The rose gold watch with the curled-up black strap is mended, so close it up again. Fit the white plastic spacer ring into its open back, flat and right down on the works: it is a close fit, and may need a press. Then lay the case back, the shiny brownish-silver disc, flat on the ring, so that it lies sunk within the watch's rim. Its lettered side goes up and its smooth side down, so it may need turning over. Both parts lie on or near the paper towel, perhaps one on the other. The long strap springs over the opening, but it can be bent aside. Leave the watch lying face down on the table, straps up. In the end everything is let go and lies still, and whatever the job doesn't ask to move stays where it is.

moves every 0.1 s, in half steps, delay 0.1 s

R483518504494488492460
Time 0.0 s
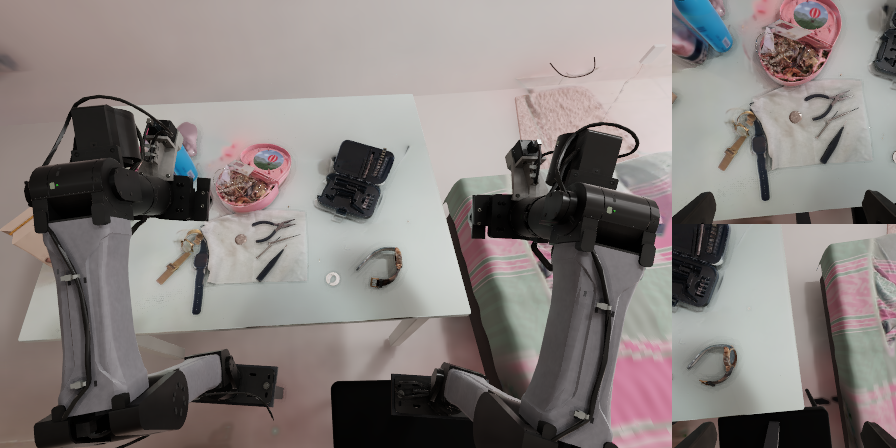C563 R574635324501588548600500498092 L436633331500587549600503493092

R467536509487474485460
R454552514481464477460
R455558517479460473473
R461558520480460469482
R463556520480460469500
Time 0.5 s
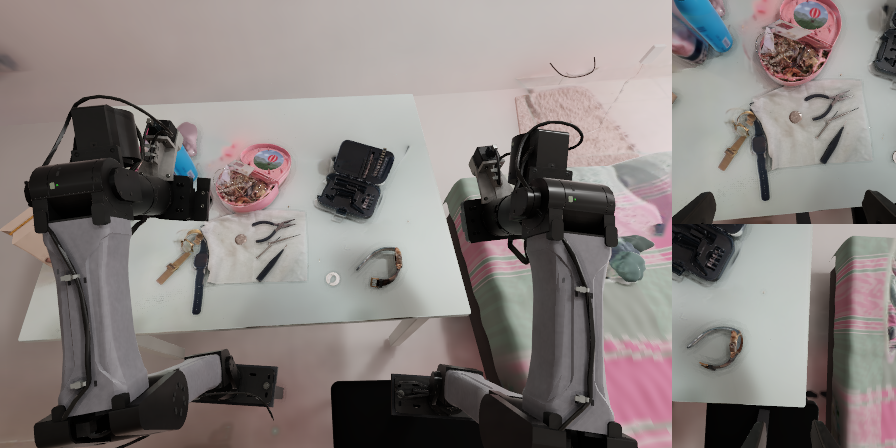C563 R564642325499592539598494517028 L436633331500587549600503493092

R463554520481460467500
R463556520481460467500
R464558516481458467500
R465558517479458467500
R464556516479458467500
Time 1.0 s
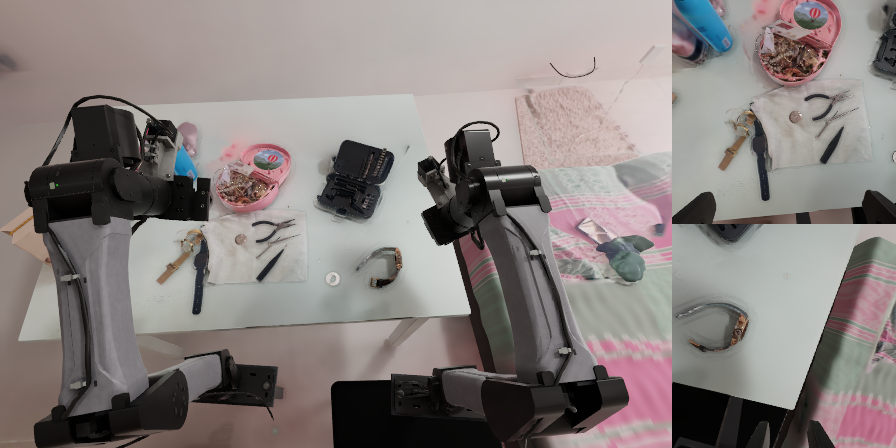C563 R554653329505596527588483544026 L436633331500587549600503493092

R464556516479458467500
R462556514479458467500
R464558513478458469500
R464558513478456469500
R464558513477456466500
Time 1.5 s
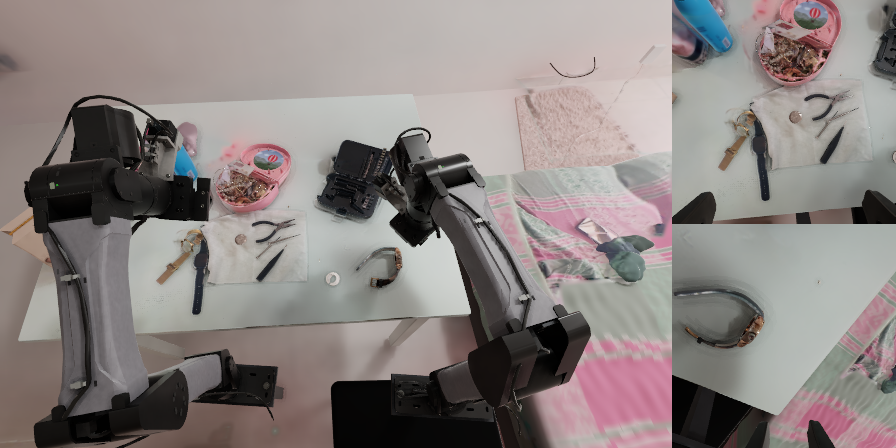C563 R544663332514597518572477566026 L436633331500587549600503493092

R462556512477456466500
R462554514477454466500
R465546517480454469500
R467538521482454469500
R473536519482454469500
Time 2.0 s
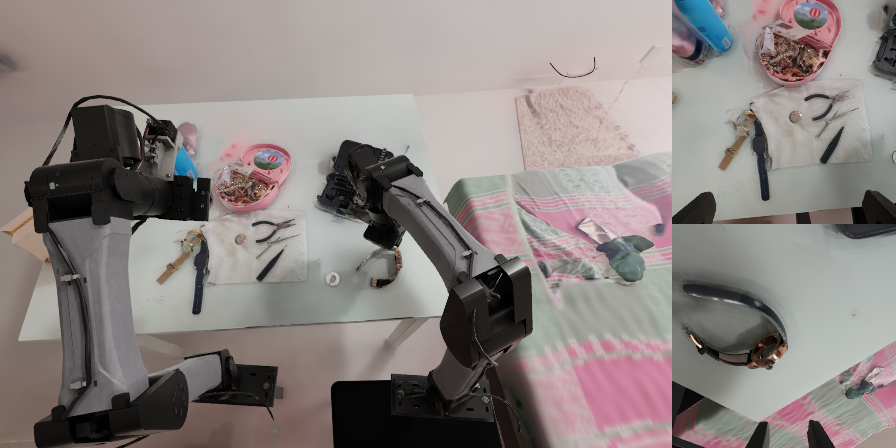C563 R534678334528596509544479587026 L436633331500587549600503493092

R478538518481454467500
R491544512480456469500
R499544512482460471500
R506538510485464474500
R509526504488474479500
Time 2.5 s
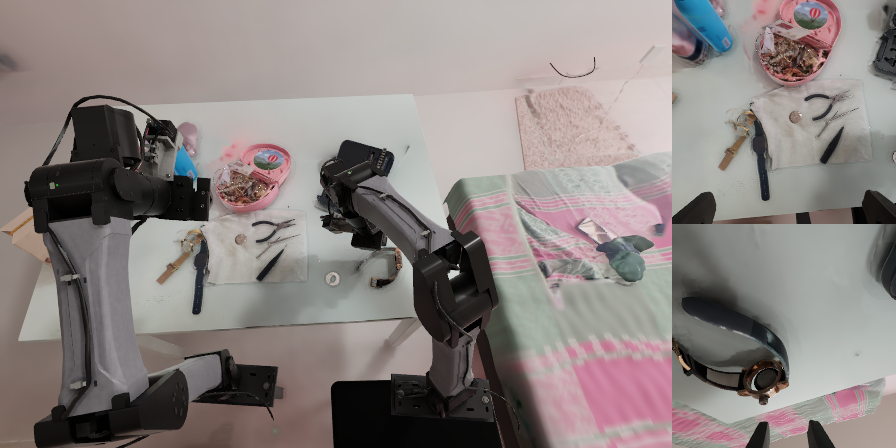C563 R529688337539592507520484597026 L436633331500587549600503493092

R513526499486476480500
R518526494486478480500
R519530490484480480500
R519530488484482480500
R519528490484482480500
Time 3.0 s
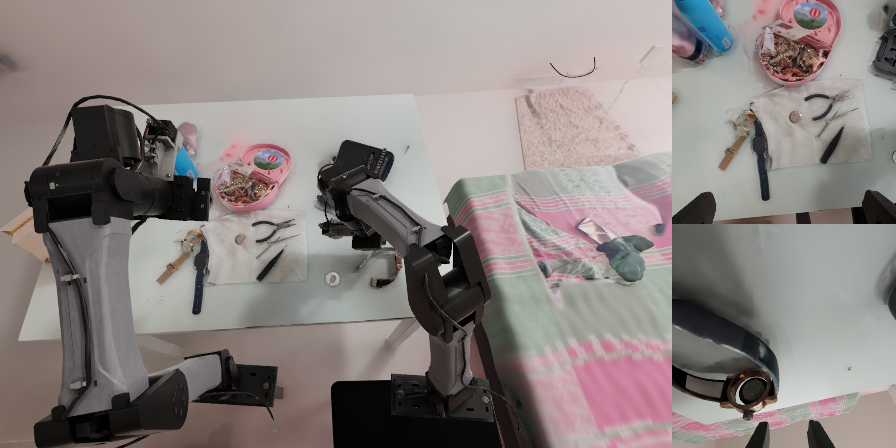C563 R529691339542590509509486599026 L436633331500587549600503493092

R519526490486482480500
R519526488486482480500
R517520487485484482500
R515516487487488483500
R513512487489490485500
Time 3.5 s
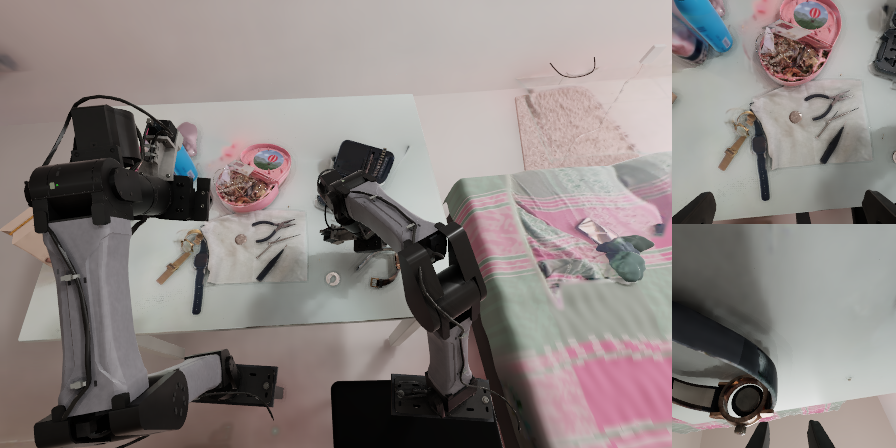C563 R530695340546589509501489599026 L436633331500587549600503493092

R513508487491492486500
R514508485490494488500
R514508485489494487500
R512506484490494490500
R510504484490496490500
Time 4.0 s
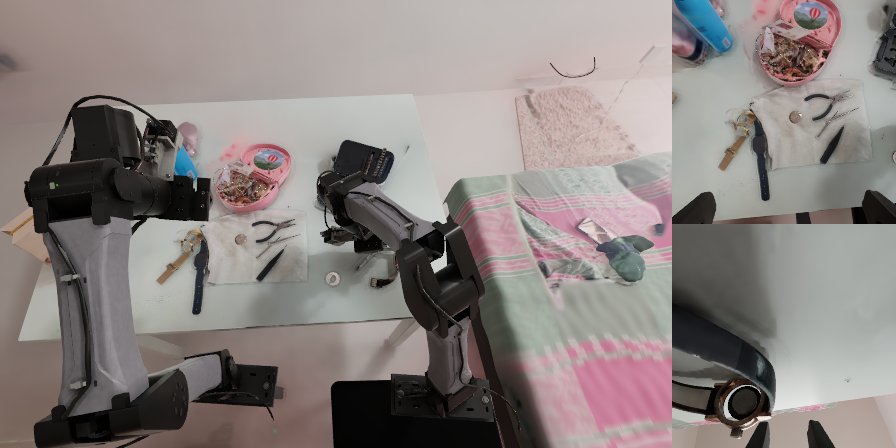C563 R530696340548587510499490599026 L436633331500587549600503493092

R509498486494498492500
R507496489495500495500
R506498493
R503498495
hold
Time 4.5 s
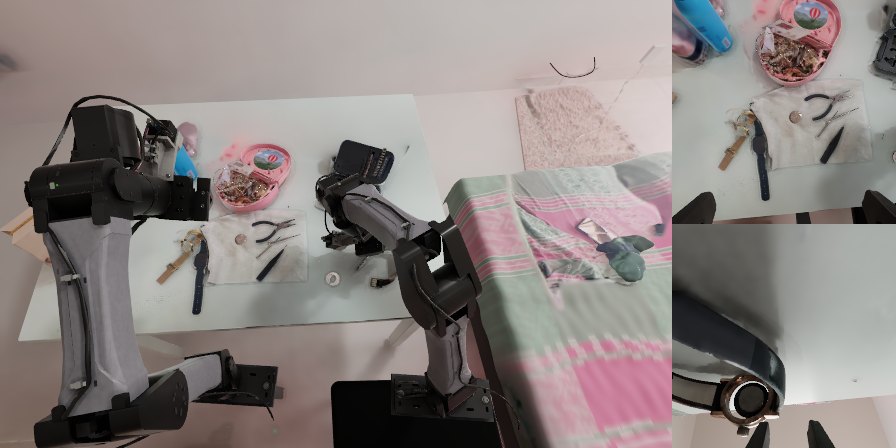C563 R531697338551586508497493600026 L436633331500587549600503493092

hold
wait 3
R503512503
R508522502
R512530503
R508530508
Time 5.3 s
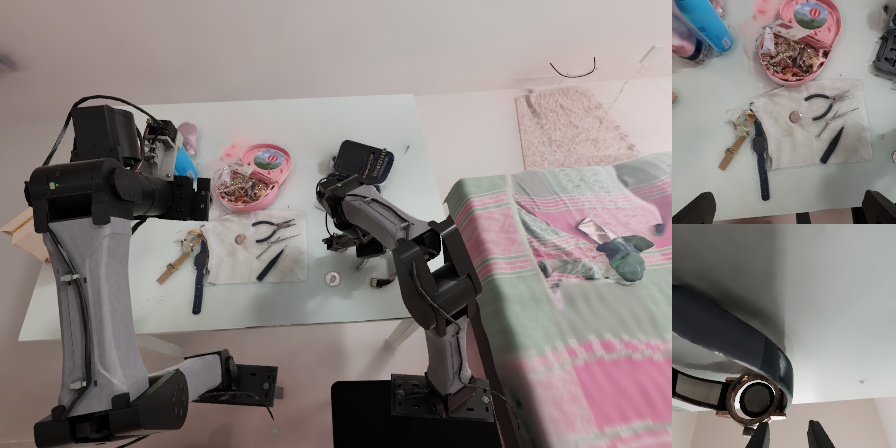C563 R532698336552585506496495600026 L436633331500587549600503493092

R505526515505500505500
R504522517507500506500
R508522518507500506500
R511522517507502506500
R510522519507502506500
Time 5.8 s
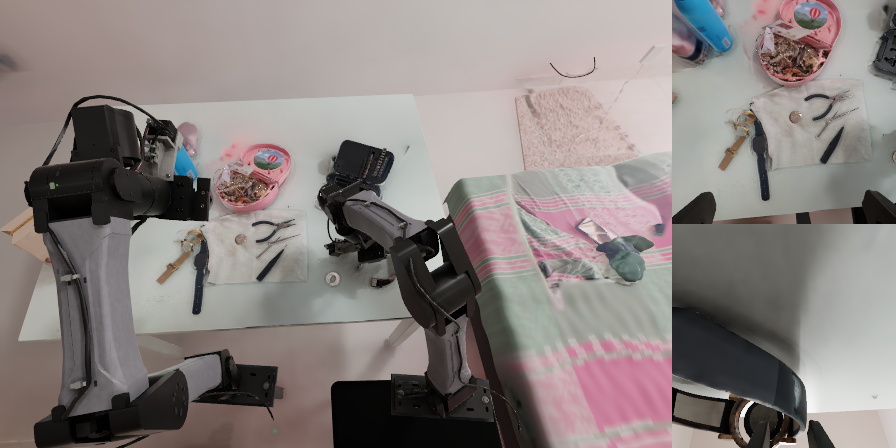C563 R534702335552585505496496600026 L436633331500587549600503493092

R508516518507502506500
R504512519507500506500
R502508517507500506500
R502508517505500505500
R503506515505500503500
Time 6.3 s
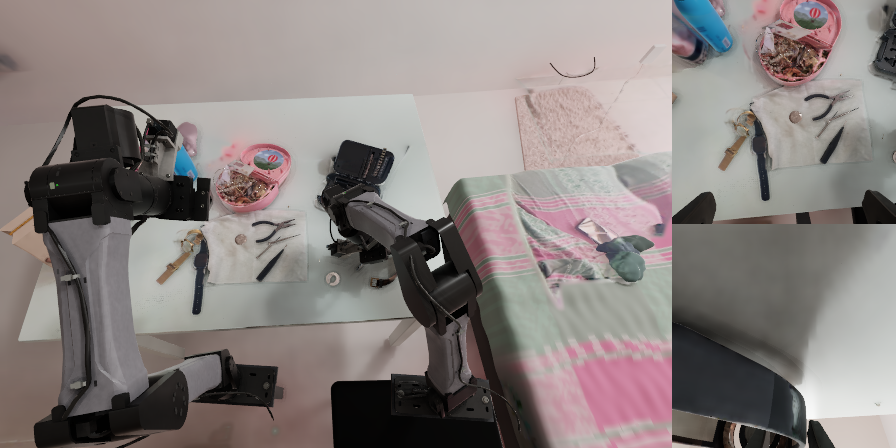C563 R534703336552585506496496600026 L436633331500587549600503493092

R503504515505502503500
R501504513505502503500
R500504508
R499502504
hold
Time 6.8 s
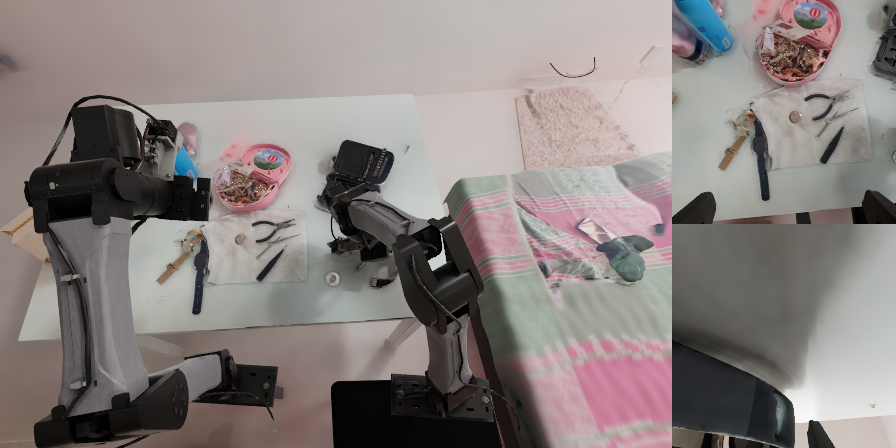C563 R535704338550586507497493600026 L436633331500587549600503493092

hold
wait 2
R500500500500500500495
R500498500500500500495
R500498500500500500492
R500500500500500500492
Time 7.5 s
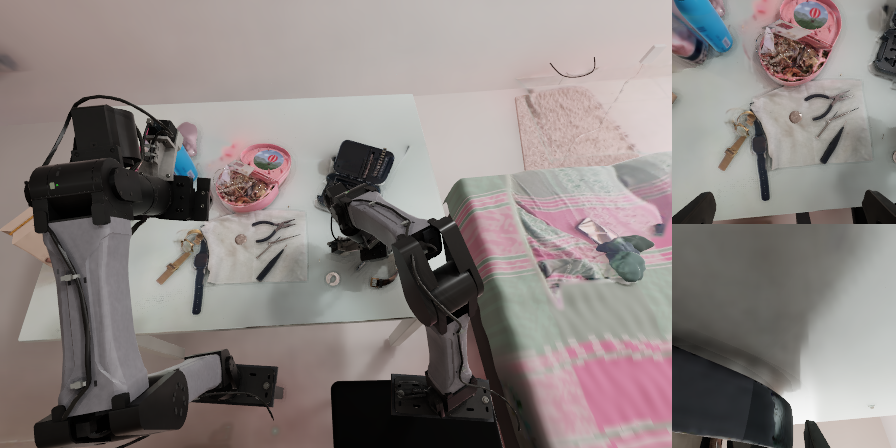C563 R535704338550586508497493600020 L436633331500587549600503493092

R500498500500500500492
R500498500500500500493
R500500500500500500494
R500500500500500500495
R500500500500500500495
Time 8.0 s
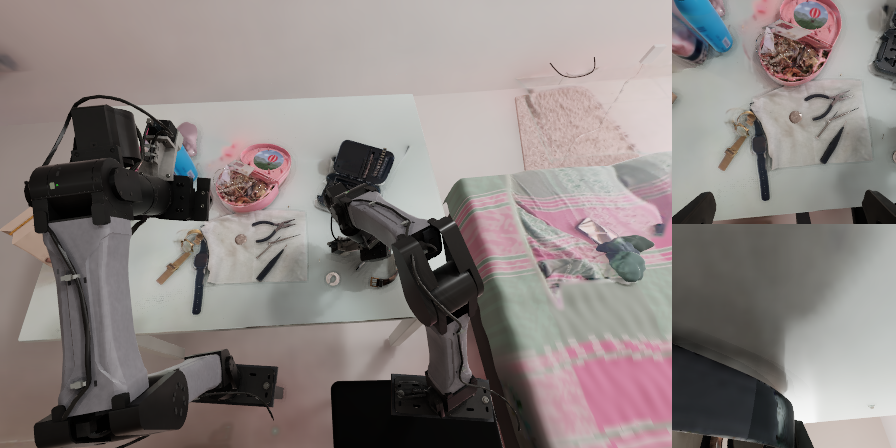C563 R535704338550586508497493600006 L436633331500587549600503493092

R500498500500500500495
R500500500500500500495
R500500500500500500506
hold
R500500500
hold
R500500500
hold
R500492500500500516500
R500486500501502533500
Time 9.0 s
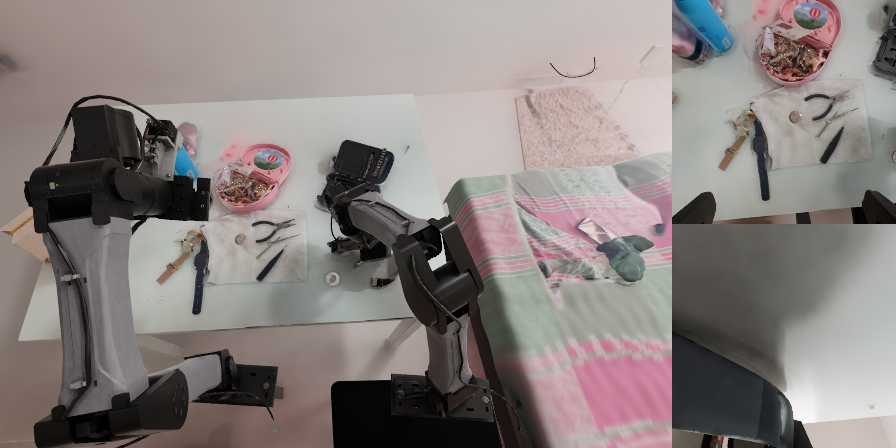C563 R535704338550586508497493600005 L436633331500587549600503493092

R498480500502504548500
R492476498503504558500
R481476504506500563500
R470474508510498566500
R464474513511498568500
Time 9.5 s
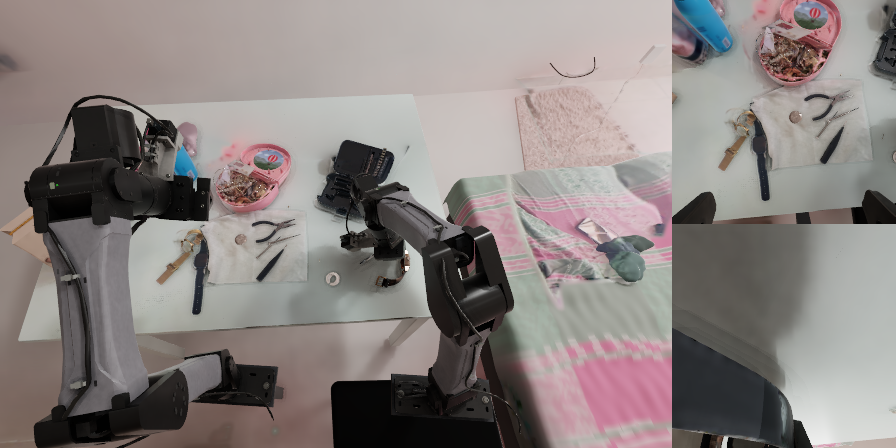C563 R539703336530595504503495600005 L436633331500587549600503493092

R464474514511498568500
R460476514513498571500
R458478513513496571500
R454478514512496572500
R452480514512496574500
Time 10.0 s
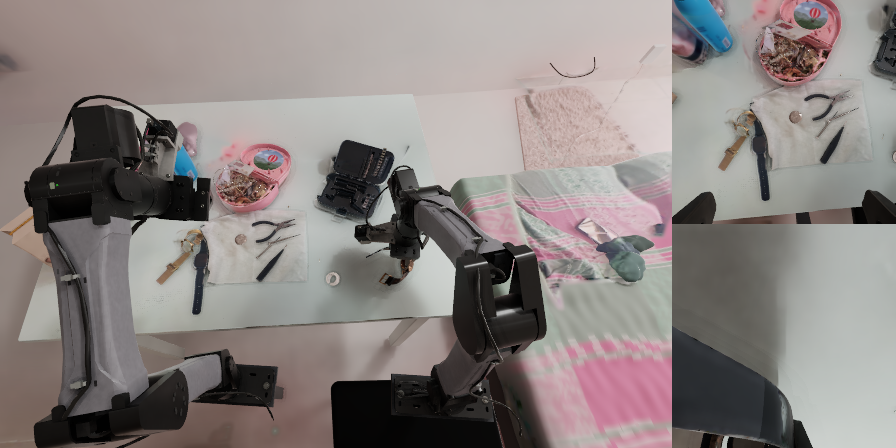C563 R541701336498600506510494599005 L436633331500587549600503493092

R448482513514496575500
R444482510514494577500
R442484510513494579500
R441484509513494579500
R441486507513492579500
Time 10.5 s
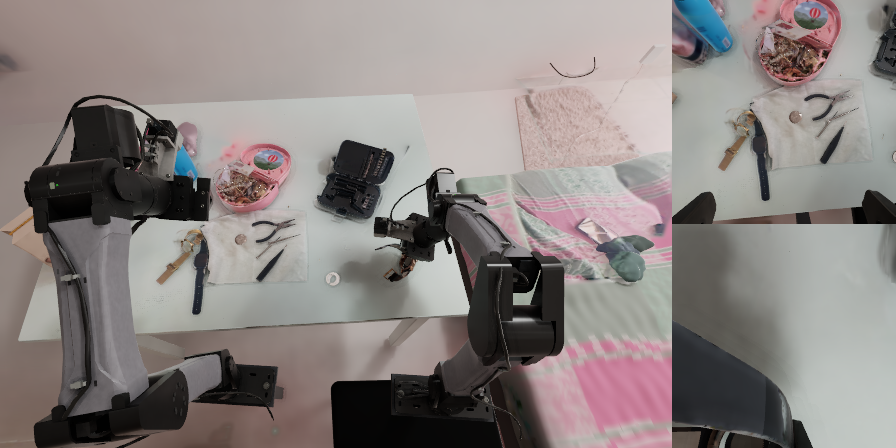C563 R542700337466593511516495599005 L436633331500587549600503493092

R445486508512492576500
R453488508512494576500
R462490506510496574500
R462492504510496574500
R463492502510496572500
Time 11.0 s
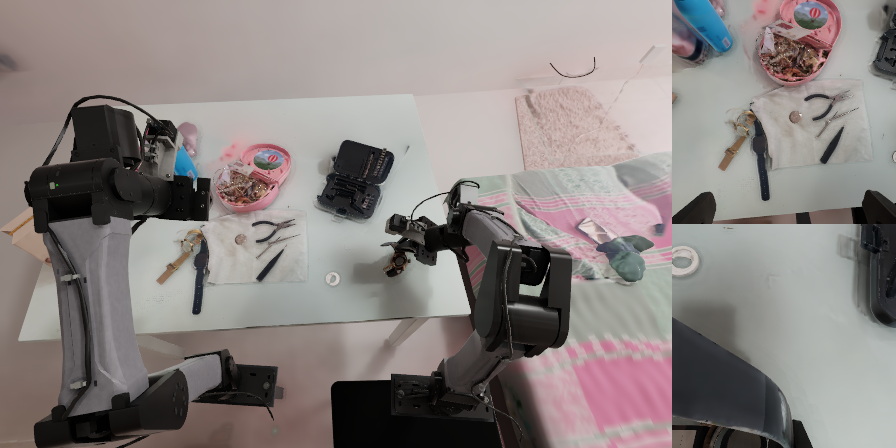C563 R540700338434574515519498598005 L436633331500587549600503493092

R465494500511496570500
R469496499512498566500
R474496498511496554500
R476494497509496535500
R480492498508496520500
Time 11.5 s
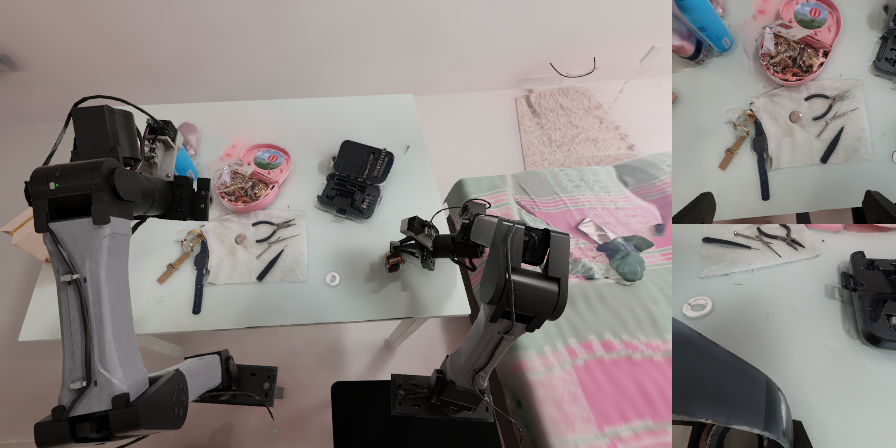C563 R538701339413546518521502598005 L436633331500587549600503493092

R482492496505496513500
R484494496504498511500
R484494496504498511500
R484494498502498511500
R488494499500498508500
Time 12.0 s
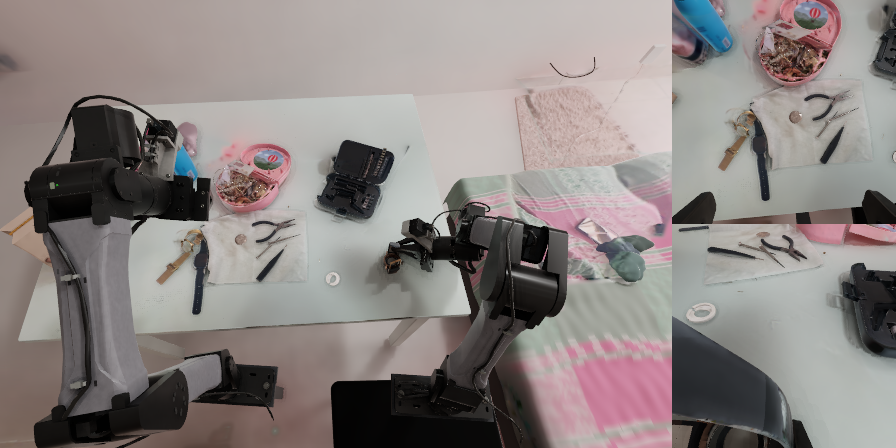C563 R537701338411542518520500598005 L436633331500587549600503493092

R490494500
R494496501
R498496502
hold
hold
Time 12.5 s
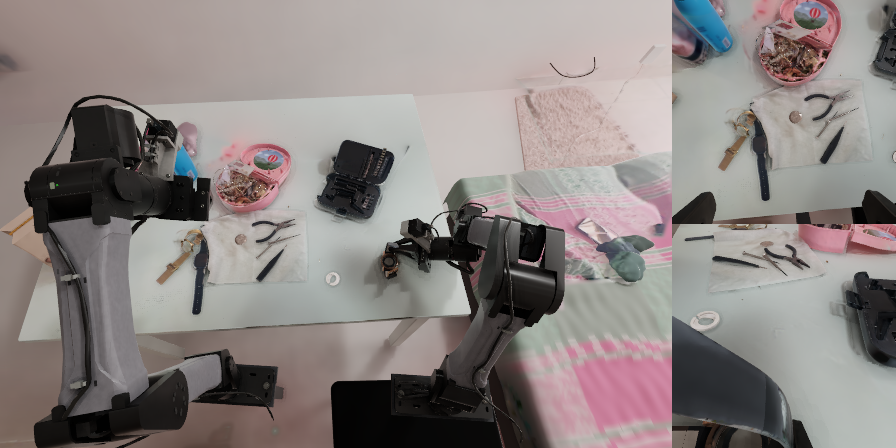C563 R536701338410539517519501598005 L436633331500587549600503493092

hold
hold
R502498502500500500514
R502498502500500500513
R502498502500500500508
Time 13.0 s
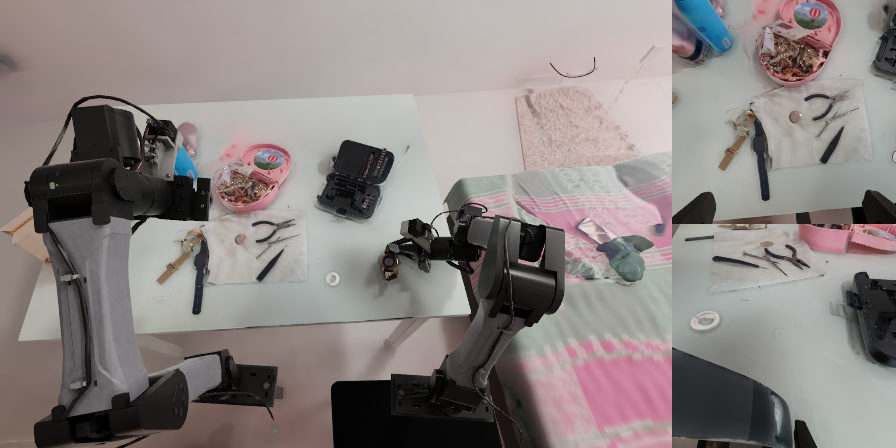C563 R536701338410539517519501598013 L436633331500587549600503493092

hold
hold
hold
hold
hold
hold
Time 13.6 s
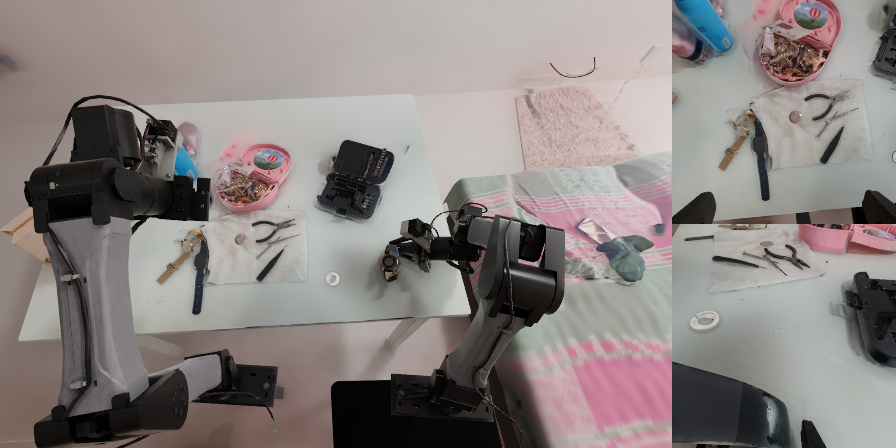C563 R536701338410539518519500598017 L436633331500587549600503493092

hold
hold
hold
R507496497 L521520497502508498463
R515492497 L543542491505518497463
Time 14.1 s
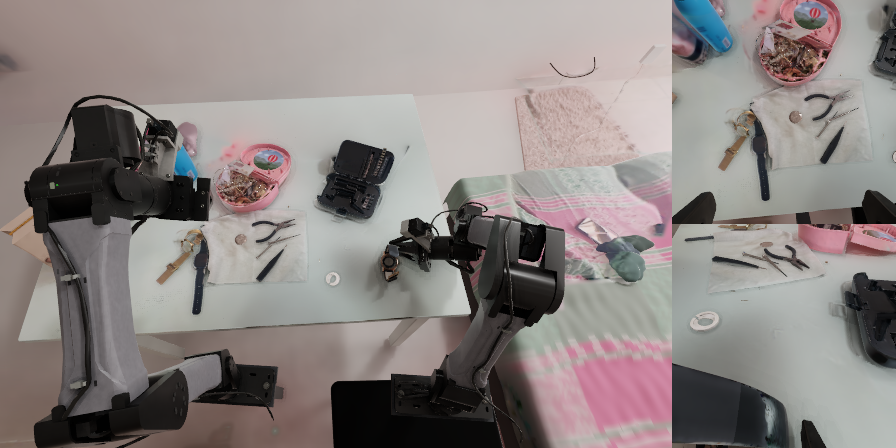C563 R536700338410539517519500598017 L436634331501587549600503493084

R521488497 L562556487507524495480
R518490494 L553528491513522497500
R528486492498506500505 L555518500519520496500
R535484489498510500505 L559524503520520494500
R543478489498512498500 L570540497518524494500
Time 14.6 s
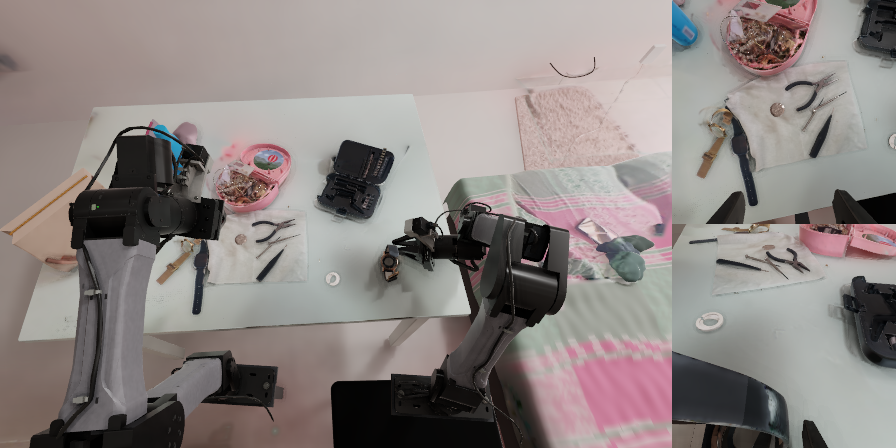C563 R537699338409539517518500598019 L444644328506588547598502483056

R535478491500510498500 L551524501516516493500
R535466489501514494532 L551520503518518492500
R540454488502520490532 L556524504519520490500
R550444487501526486517 L570540497517528487500
R540460486499522487500 L557524501515522489500
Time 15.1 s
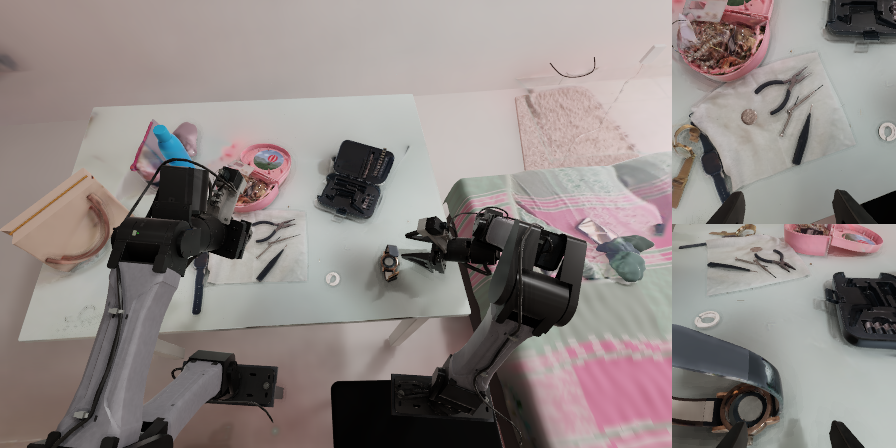C563 R545694337411539525527500596053 L455657325515587548594502466056

R536464487494522488500 L556520504517520487500
R532468485489522487500 L563522504519522488500
R538458484489528485500 L575536496519526488500
R534462487490524488500 L560524499515520487500
R532460485489524487500 L560520505517520487500
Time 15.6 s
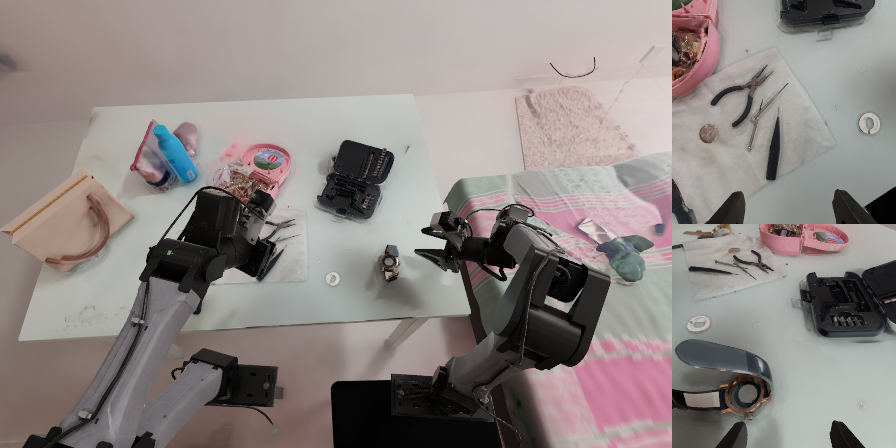C563 R552686336418545536539498592053 L466668322525585547587501451056

R532462485484526488500 L564522506518522485500
R536452484485528486500 L574536498518528485500
R532456487489526487500 L562524499516522485500
R533452489489526487500 L563518504518520485500
R537448492487528485500 L568518507518522484500
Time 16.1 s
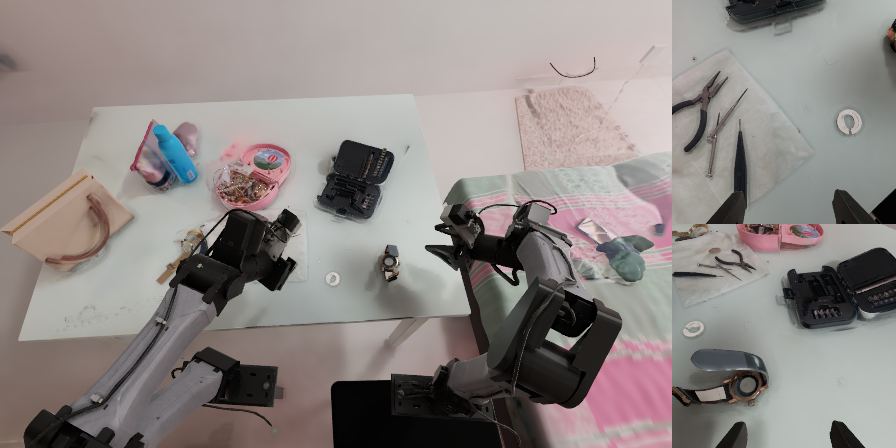C563 R556678335426551543550501587053 L476678320534583545579501439056

R544436494487532483500 L578532501518526484500
R536446496491526484500 L559522503513518487500
R536448494491526486500 L561524503511520486500
R537450490489528485500 L568526507513520487500
R543444491489530483500 L574540500511524486500
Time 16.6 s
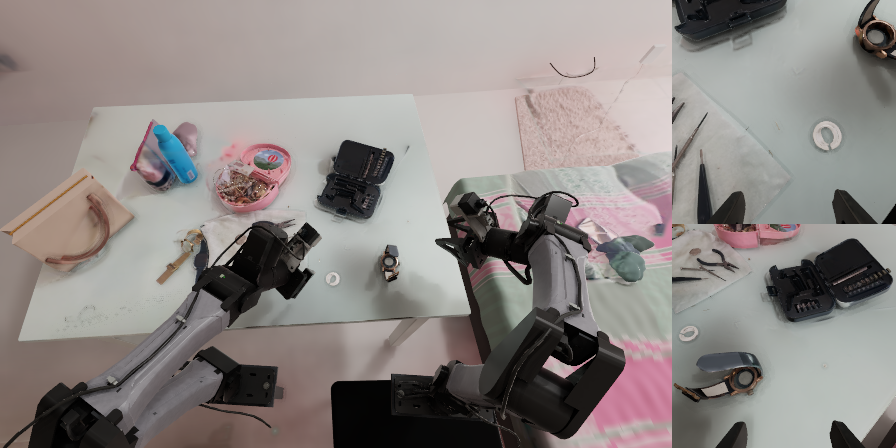C563 R561669334434559548560502580053 L486686319543579544570502428056

R539446492493528484500 L564534498509520488500
R528462494497520487500 L554522508511514486500
R520482494498516491500 L548512515511510486500
R517488496500512492500 L542516514511508488500
R517486498502510492500 L537516510508508490500
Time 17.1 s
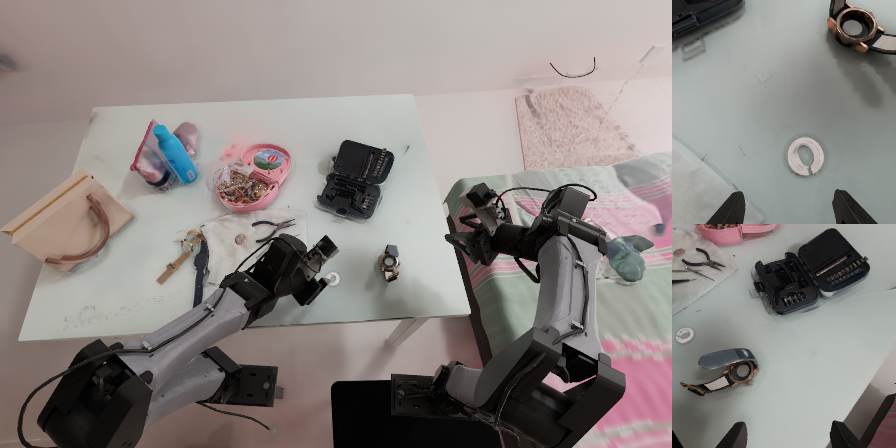C563 R564663333441564550567503574053 L494696318549577541562502422056

R516486500504510493500 L531512509507506489500
R516484500504510493500 L528506510507504489500
R514486501506508493500 L525506508506504491500
R509490504506504493500 L526506504504504491500
R507496506505502495500 L522508503504504493500
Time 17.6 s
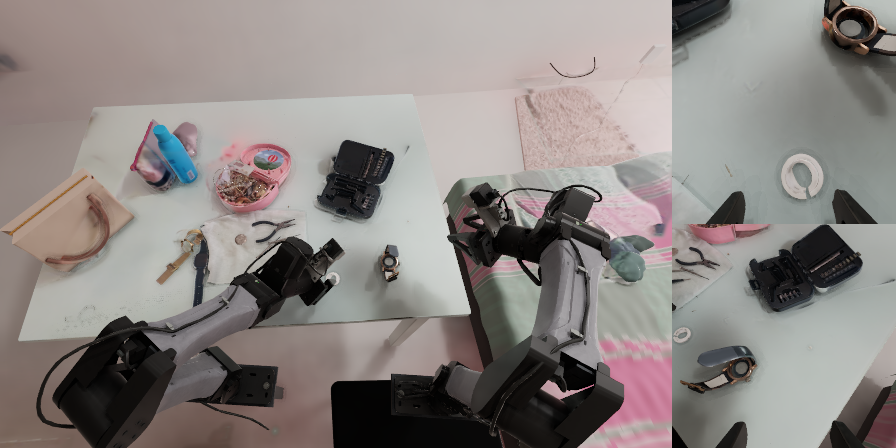C563 R565662332444565552570503572053 L498700319551576541560503420056

R505500505 L522508503504504493500
R503500505 L518504502502502492500
R503500505 L514498501502502492500
R501500504 L512494501502502492500
L510496500501502494500
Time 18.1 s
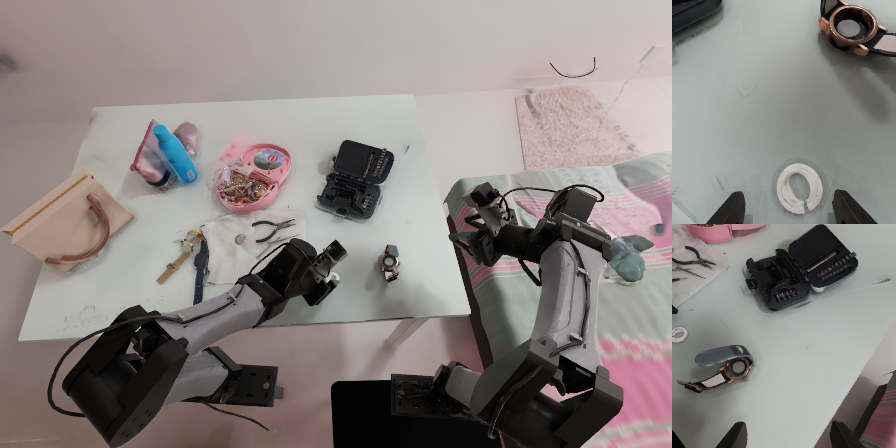C563 R566662332446565553570501571053 L499702320552575541559503419056

L511498498501502494500
L509498498
L507498497
L507498497
L505498497
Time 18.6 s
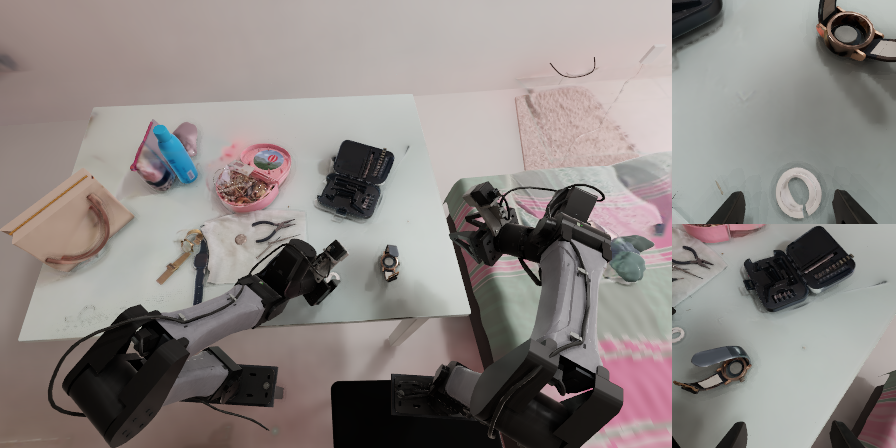C563 R566662333446565553570500571053 L500701320553573542559503419056

hold
hold
hold
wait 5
L502510500
L502518498
